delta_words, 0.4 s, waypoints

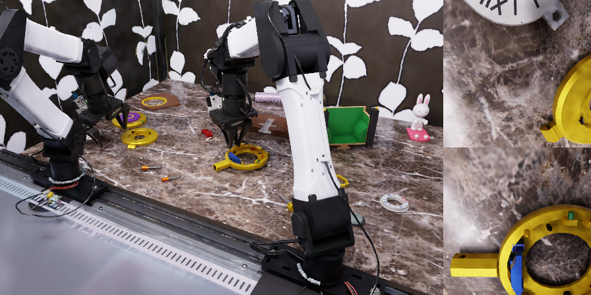R 24 459 868, -1 100 8, 86 -3 51, 21. L -303 473 948, 13 97 20, 59 -24 77, 83. Camera 527, -1 48 88, 100 1 0

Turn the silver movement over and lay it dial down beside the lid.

R close 1 L left 70 up 9 away 53 tipnear 16 ccw 19 tipright 8 open 1
